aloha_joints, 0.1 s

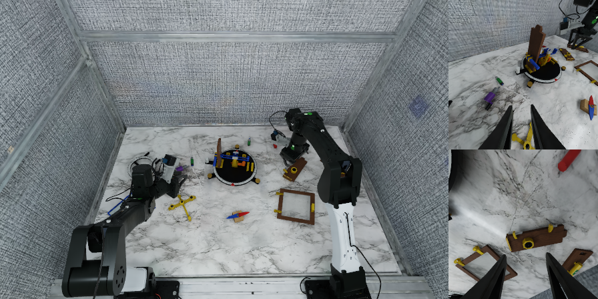R joints 10 139 133 -81 2 -33, 475 -228 83, 6 -3 -100, 67 -74 6, 58. L joints 2 81 33 16 35 13, 369 217 128, 71 -55 -43, -57 -82 10, 28. Camera -119 60 885, 63 0 -78, -1 -100 0
[0.030, 1.416, 0.572, 0.284, 0.605, 0.227, 0.29, 0.169, 2.426, 2.320, -1.412, 0.039, -0.576, 0.62]

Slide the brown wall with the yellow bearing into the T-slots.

[0.037, 1.376, 0.507, 0.416, 0.590, 0.274, 0.30, 0.121, 2.480, 2.386, -1.503, -0.010, -0.766, 0.62]
